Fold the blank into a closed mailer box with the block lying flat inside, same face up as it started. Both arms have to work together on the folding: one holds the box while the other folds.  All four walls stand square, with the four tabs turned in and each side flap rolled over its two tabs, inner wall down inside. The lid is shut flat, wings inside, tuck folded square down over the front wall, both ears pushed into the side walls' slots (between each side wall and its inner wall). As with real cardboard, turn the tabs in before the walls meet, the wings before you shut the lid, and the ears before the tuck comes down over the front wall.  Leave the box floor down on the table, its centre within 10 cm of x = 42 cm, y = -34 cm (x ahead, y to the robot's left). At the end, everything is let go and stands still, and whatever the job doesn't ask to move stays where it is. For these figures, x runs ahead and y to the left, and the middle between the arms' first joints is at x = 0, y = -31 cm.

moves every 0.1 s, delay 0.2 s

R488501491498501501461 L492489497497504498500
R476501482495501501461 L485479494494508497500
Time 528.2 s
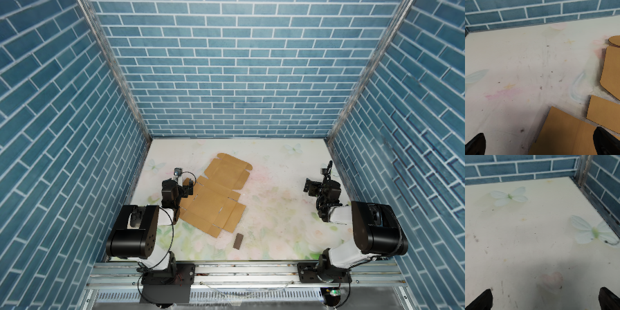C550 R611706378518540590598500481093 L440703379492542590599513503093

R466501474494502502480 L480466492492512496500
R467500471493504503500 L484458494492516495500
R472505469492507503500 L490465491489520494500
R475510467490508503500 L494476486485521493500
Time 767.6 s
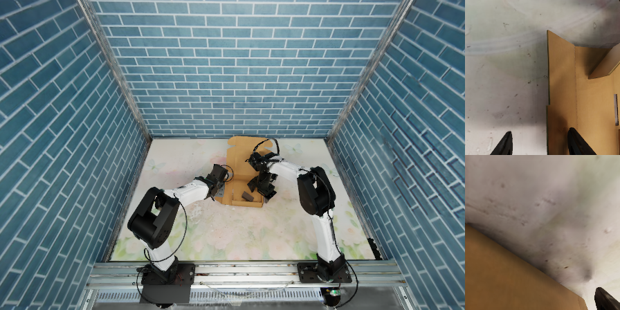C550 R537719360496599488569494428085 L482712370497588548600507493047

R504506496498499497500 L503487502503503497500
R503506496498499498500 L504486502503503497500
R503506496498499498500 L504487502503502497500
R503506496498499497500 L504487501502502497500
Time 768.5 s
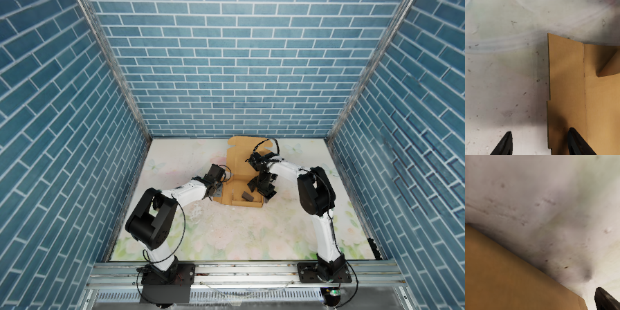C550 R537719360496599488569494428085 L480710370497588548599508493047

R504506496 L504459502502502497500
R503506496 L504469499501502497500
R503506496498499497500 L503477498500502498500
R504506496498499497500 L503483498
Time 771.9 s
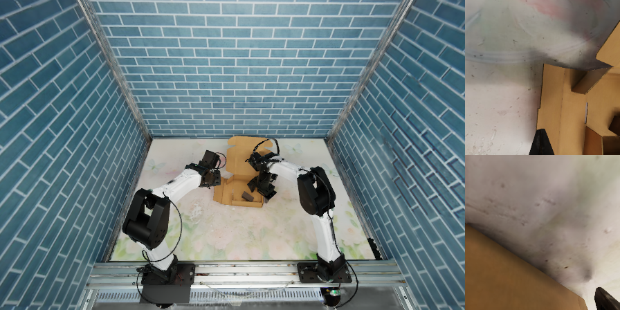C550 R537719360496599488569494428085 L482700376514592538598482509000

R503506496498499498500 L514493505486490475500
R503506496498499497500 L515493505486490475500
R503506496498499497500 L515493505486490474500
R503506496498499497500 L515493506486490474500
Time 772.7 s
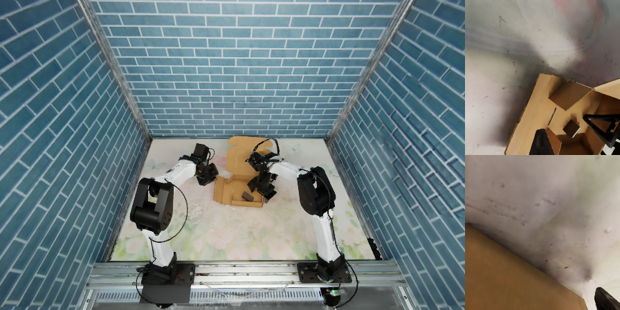C550 R537719360496599488569494428085 L485703381540589522581454537000

R503506496 L524501520500500493500
R503506496 L523502516501501494500
R503506496498499497500 L519498511502501494500
R503506496498499497500 L516498509502501495500
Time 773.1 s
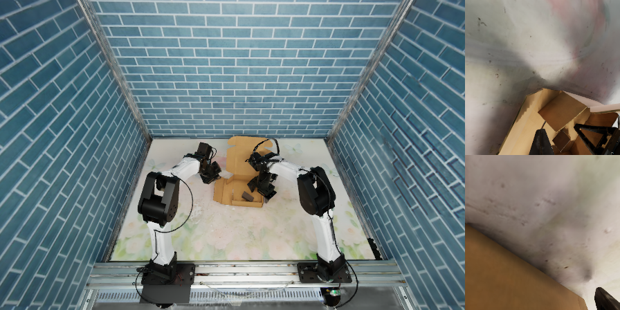C550 R537719360496599488569494428085 L490707386543588520578453540000

R503506496498499497500 L514498508502501495500
R503506496498499497500 L514500506502502496500
R503506496498499498500 L512499505501502496500
R503506496498499497500 L511499504501502496500
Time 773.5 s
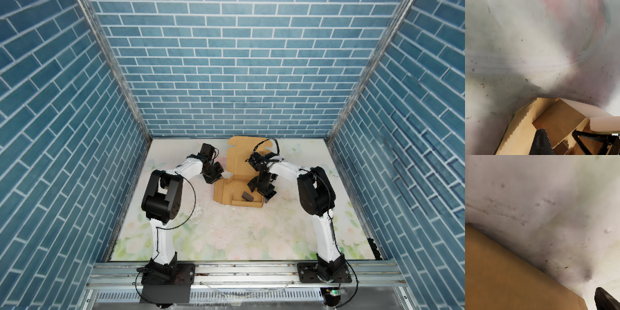C550 R537719360496599488569494428085 L492709387544587522578451540000

R503506496498499497500 L510500504501501496500
R503506496498499497500 L511501503501501496500
R503506496498499497500 L511503502500502497500
R503506496498499497500 L510504500499502497500
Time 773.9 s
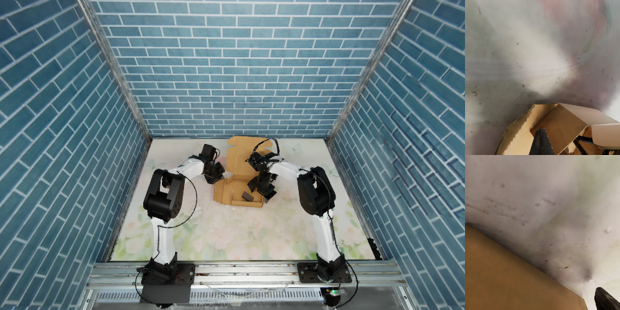C550 R537719360496599488569494428085 L493710388544587523577450540000

R504506496498499498500 L508503499499502497500
R503506496498499498500 L507499500499501497500
R503506496498499497500 L507497500500502497500
R503506496498499497500 L506497499500502497500
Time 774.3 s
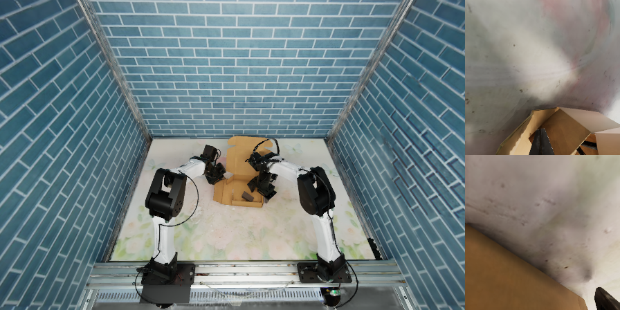C550 R537719360496599488569494428085 L494712389544587522577450540000

R503506496498499497500 L506497499500502497500
R503506496498499497500 L506497499499502497500
R503506496498499497500 L506497498499502497500
R504506496498499497500 L506497498499502497500
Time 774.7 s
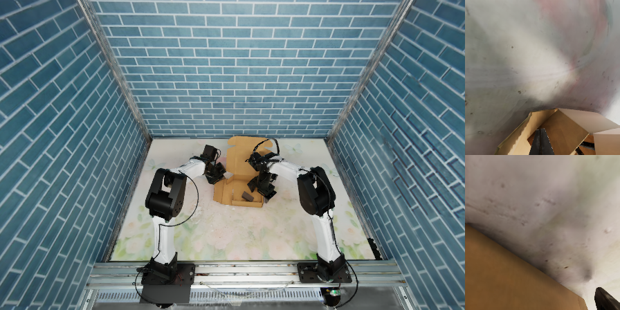C550 R537719360496599488569494428085 L494712389544587523577450539000

R504506496498499498500 L506497498499502497500
R503506496498499497500 L506497498499502497500
R503506496498499497500 L506497498499502497500
R503506496498499498500 L506497498
R503506496498499498500 L505498498
R503506496498499497500 L503498499
R503506496498499497500 L502499500
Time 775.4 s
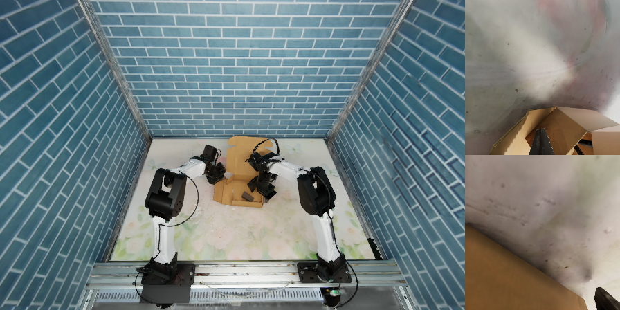C550 R537719360496599488569494428085 L495711388546586522577449539000

R503506496498499497500
R503506496498499497500
R503506496498499497500
R503506496498499497500
R503506496498499497500
R504506496498499497500 L504498498
R503506496 L508498496
R503506496498499497500 L511499493
R504506496498499497500 L511499492
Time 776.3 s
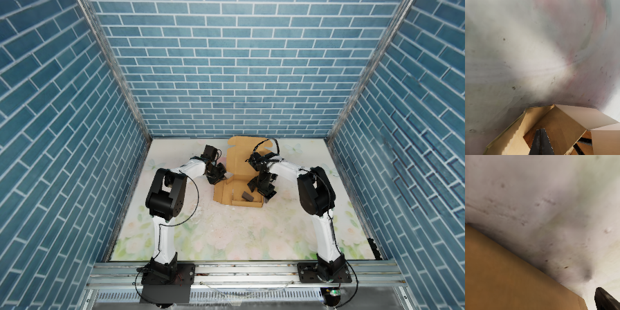C550 R537719360496599488569494428085 L496712388547586521577448539000

R504506496498499497500 L508499491
R503506496498499497500 L505500489
R503506496498499497500 L502499491
R503506496498499498500 L501495494502498501500
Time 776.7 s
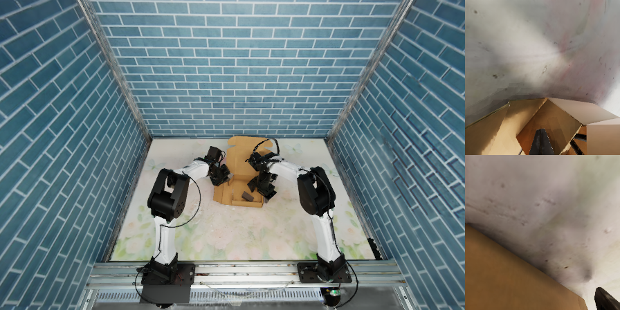C550 R537719360496599488569494428085 L501713385548586519577449538000

R504506496498499497500 L502491497504498501500
R503506496498499497500 L502490497504498501500
R503506496498499497500 L503490496504498501500
R503506496 L503489496504498500500
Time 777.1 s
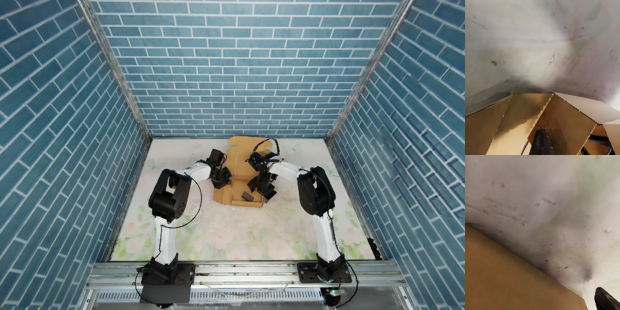C550 R537719360496599488569494428085 L502715382547586517577450539000

R503506496498499497500 L502488498505497500500
R503506496498499498500 L500487500505497500500
R504506496498499497500 L498486502505498500500
R503506496498499497500 L497485503505498500500
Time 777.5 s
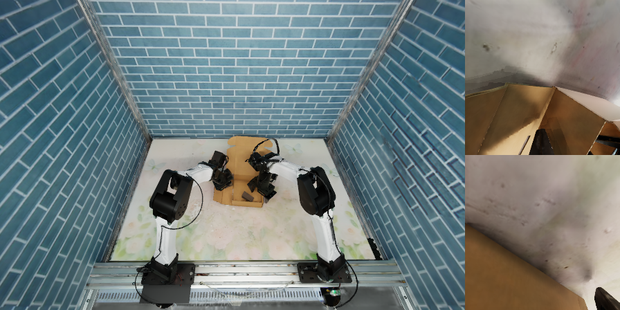C550 R537719360496599488569494428085 L504716381547587517577450540000

R503506496498499497500 L497486502505498500500
R503506496498499498500 L496486502505498500500
R503506496498499497500 L496486502505498500500
R503506496498499497500 L496486502504498500500
R503506496498499497500 L496486502504498501500
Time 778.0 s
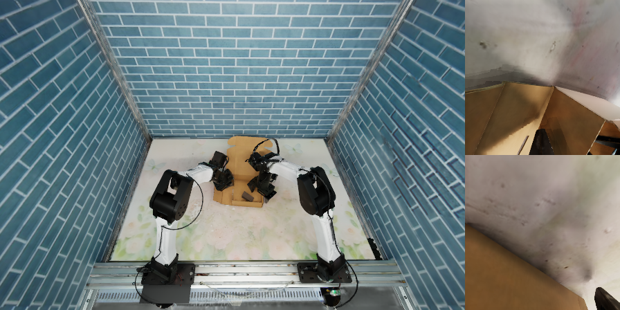C550 R537719360496599488569494428085 L504715381547586517577450539000

R504506496498499497500 L496486502504498501500
R503506496498499497500 L496486502504498501500
R503506496 L497486502504498500500
R503506496498499497500 L497486502504498500500
R503506496 L497488501504499500500
R504506496498499497500 L497492500
R504506496498499497500 L497494500
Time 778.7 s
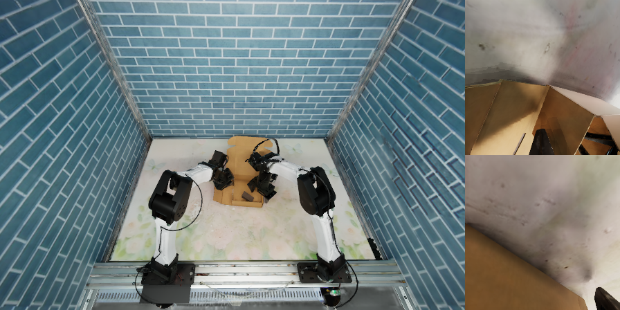C550 R537719360496599488569494428085 L504714381547586519577449539000

R503506496498499497500 L497494500
R503506496498499498500 L497494500
R503506496498499498500 L497494500
R503506496498499497500 L497494500
R503506496498499497500 L498494501
R503506496498499497500 L499494502
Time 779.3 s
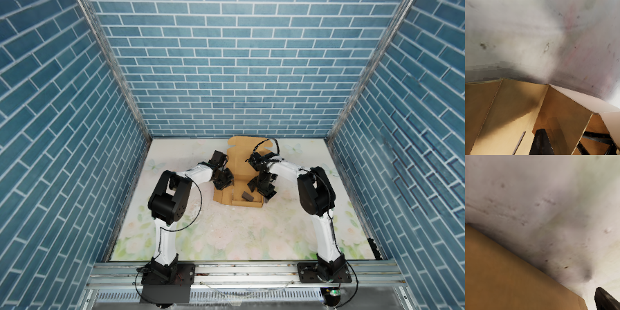C550 R537719360496599488569494428085 L504713381547586520577449539000

R504506496498499497500 L500497501
R503506496498499497500
R503506496498499497500
R503506496498499498500
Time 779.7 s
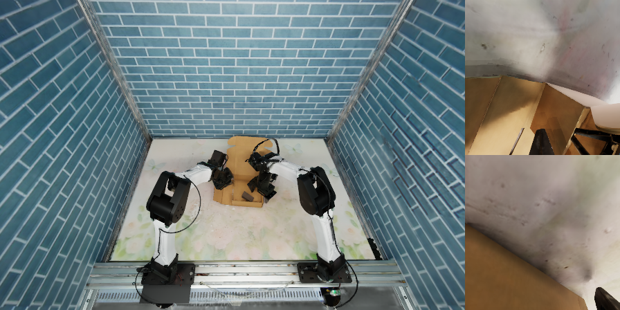C550 R537719360496599488569494428085 L504712381547586521577449539000

R504506496498499497500 L490495500500502500500
R503506496498499497500 L481489500500503500500
R503506496498499497500 L470481496500508499500
R503506496498499497500 L462475491500512497500
R504506496498499497500 L459472484500518495500
R503506496498499497500 L460471477500522494500
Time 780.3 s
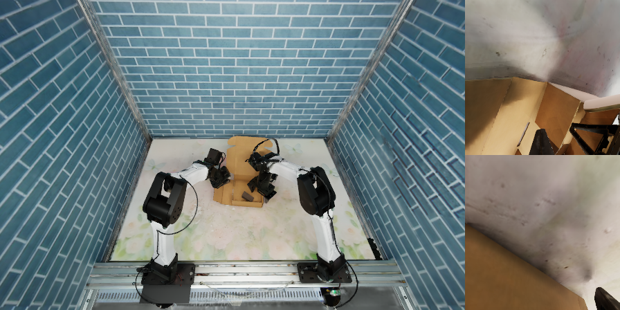C550 R537719360496599488569494428085 L496707382548585522578448535000

R503506496498499497500 L463482471499526492500
R503506496498499498500 L466491468499529490500
R503506496498499497500 L472501469499529488500
R503506496498499497500 L478505472500527487500
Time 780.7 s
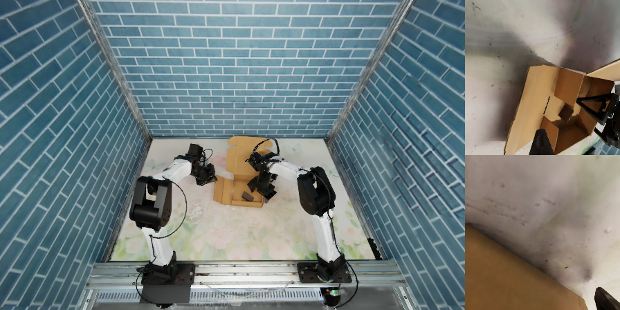C550 R537719360496599488569494428085 L481701377555583514580444520000

R503506496498499497500 L488507478499522489500
R503506496498499497500 L498515484498516491500
R504506496498499497500 L504518489497511493500
R503506496498499497500 L505518492497507493500
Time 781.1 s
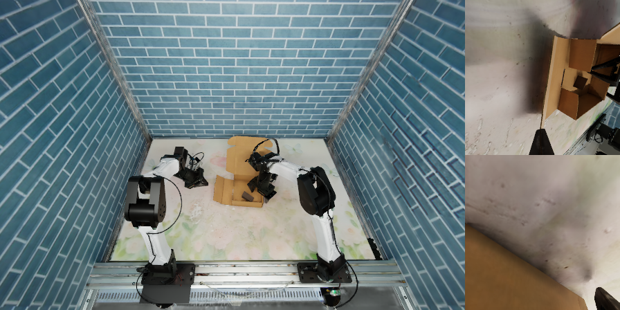C550 R537719360496599488569494428085 L473702371562578504578438503000

R503506496498499498500 L505519493496504494500
R503506496498499497500 L505520493495503495500
R503506496498499497500 L506519494495502495500
R503506496498499497500 L505519496495501495500
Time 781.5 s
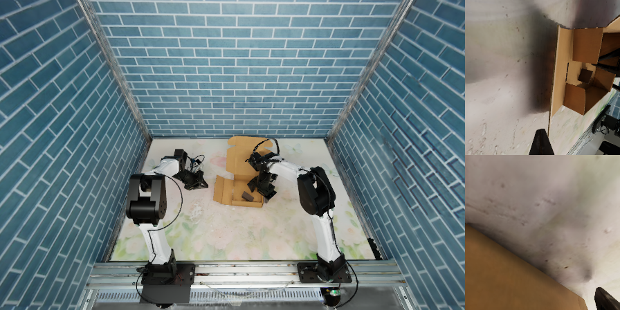C550 R537719360496599488569494428085 L473705370563577502577437499000

R504506496498499497500 L506519495495501495500
R503506496498499497500 L506519495495501496500
R503506496498499497500 L506516495495501496500
R504506496498499497500 L506513495495501496500
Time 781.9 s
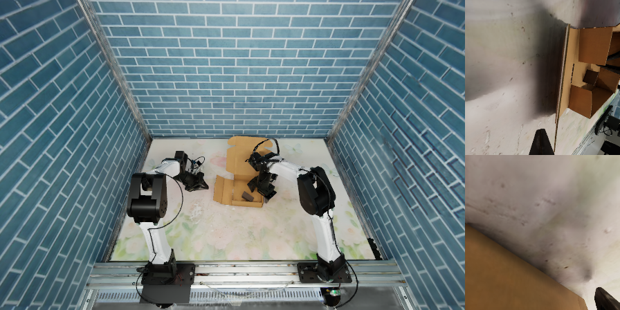C550 R537719360496599488569494428085 L473708370564577502577436498000

R503506496498499497500 L505511494494501496500
R503506496498499497500 L505511494494501496500
R503506496498499497500 L505511493493501496500
R504506496498499497500 L505511493493501496500
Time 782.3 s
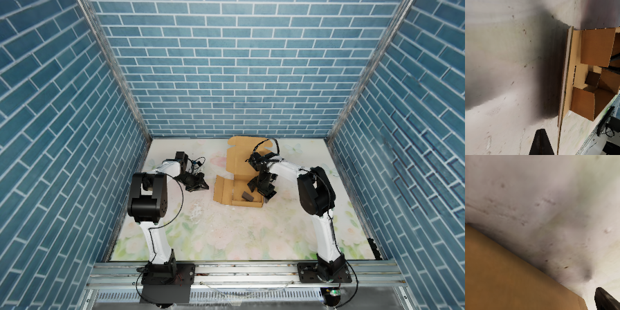C550 R537719360496599488569494428085 L474709370564577503577436497000

R504506496498499497500 L505511493493501496500
R504506496498499497500 L505510493494501496500
R503506496498499497500 L505509493494501496500
R503506496498499497500 L504508494495501496500
R503506496498499498500 L504505494496501496500
R504506496 L504505495496501497500
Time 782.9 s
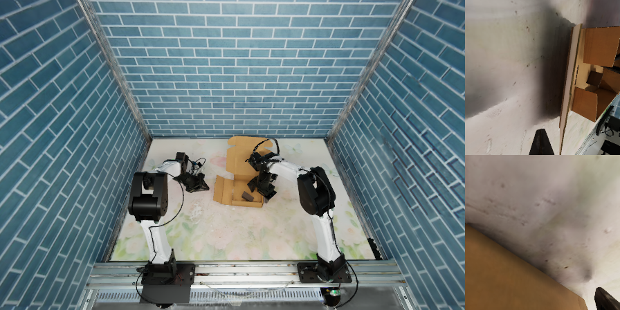C550 R537719360496599488569494428085 L474710370564576501576436498000

R503506496498499497500 L503506495496501497500
R503506496498499497500 L503506495496501497500
R503506496498499497500 L503506495496501497500
R503506496498499497500 L503506495496501497500
R503506496498499498500 L503505495496501497500
R503506496498499497500 L502504496497500498500
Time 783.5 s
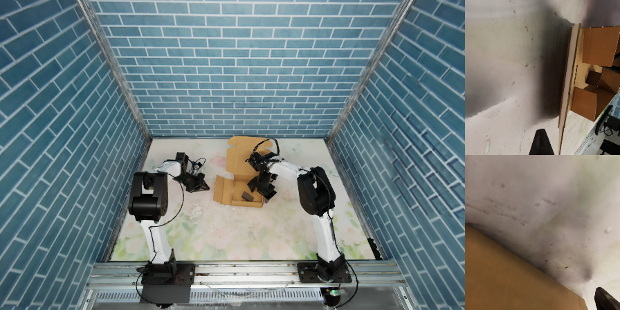C550 R537719360496599488569494428085 L474710370565576501576435498000

R503506496498499497500 L501501498
R503506496498499497500 L501500498
R503506496498499497500 L501500498
R503506496498499498500 L501500498
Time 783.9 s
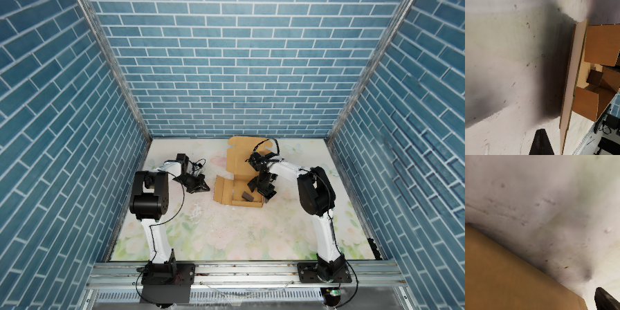C550 R537719360496599488569494428085 L475711369566575499575434499000

R503506496498499498500 L501500498
R503506496498499497500
R503506496498499497500
R503506496498499497500
R504506496498499497500
R503506496498499498500
R503506496498499497500 L507498500
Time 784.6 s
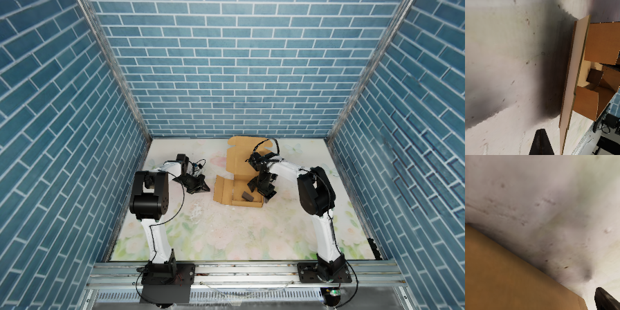C550 R537719360496599488569494428085 L475711369567575499575433500000

R503506496498499497500 L513496499
R503506496498499497500 L518492499
R503506496498499497500 L518488500
R504506496498499497500 L516483502
R503506496498499498500 L515479503
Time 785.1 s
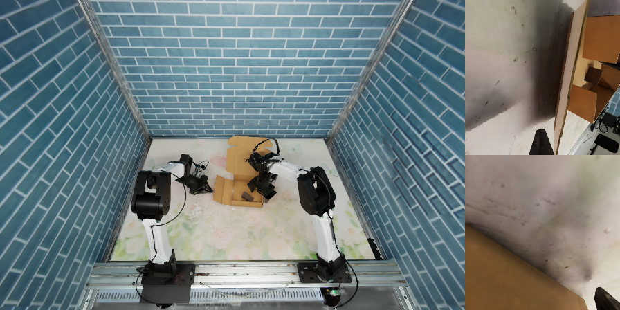C550 R537719360496599488569494428085 L481711367566575495575434501000

R503506496498499497500 L515478504503499500500
R503506496498499497500 L514479505504499500500
R503506496498499497500 L510482506504499500500
R504506496498499497500 L509483508505499500500
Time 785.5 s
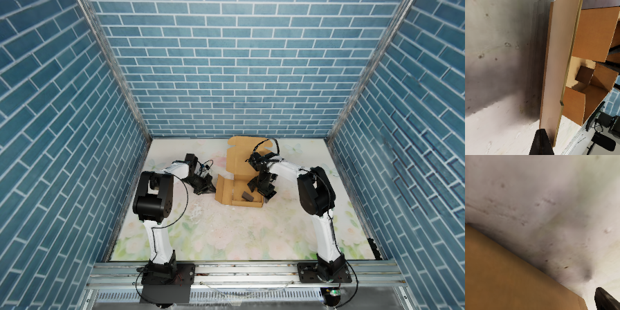C550 R537719360496599488569494428085 L485709366567574494575433502000

R504506496498499497500 L508483509505499500500
R503506496498499498500 L509483509506499500500
R503506496498499497500 L507483509506499500500
R503506496498499497500 L507483510506499500500
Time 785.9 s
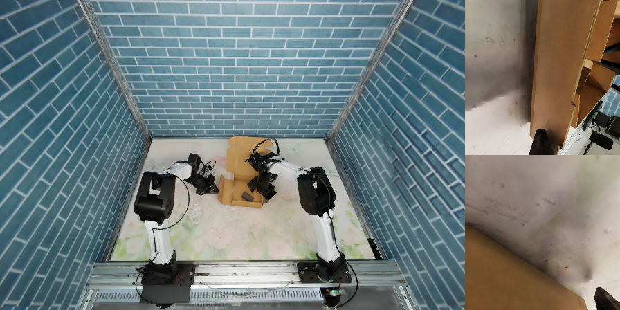C550 R537719360496599488569494428085 L488709365567574493575433503000

R503506496498499497500 L508485509506499500500
R503506496498499497500 L509486509506499501500
R504506496498499497500 L507486510507499501500
R503506496498499498500 L503486510507499501500
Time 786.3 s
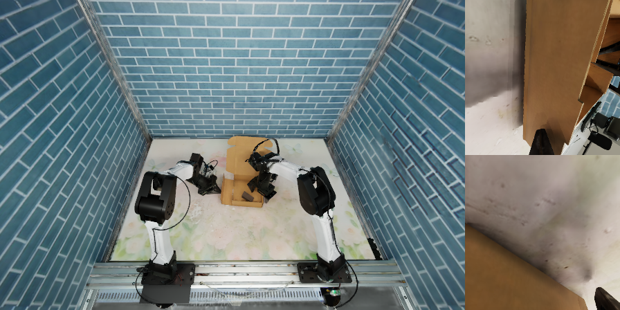C550 R537719360496599488569494428085 L491708365567574493574433504000

R503506496498499497500 L500486510507499501500
R503506496498499497500 L499487510506499501500
R503506496498499497500 L499487509506499501500
R503506496498499498500 L498487509506499501500
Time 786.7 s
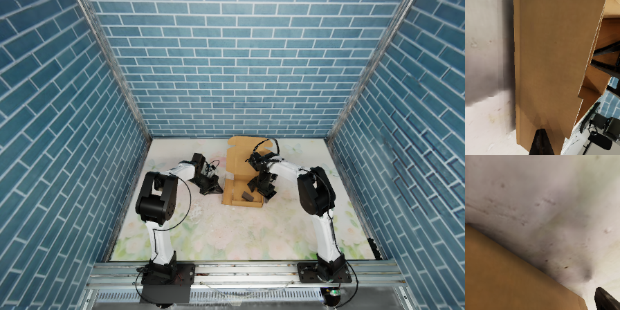C550 R537719360496599488569494428085 L491708365567574493574433504000

R504506496498499497500 L498487509506499501500
R503506496498499497500 L498487509506499501500
R503506496498499497500 L499487509506499501500
R503506496498499497500 L498487509506499501500
R503506496498499497500 L498489509506499501500
R503506496498499497500 L498491508505500501500
R503506496498499497500 L498492508505500501500
R503506496498499497500 L498492507505500501500
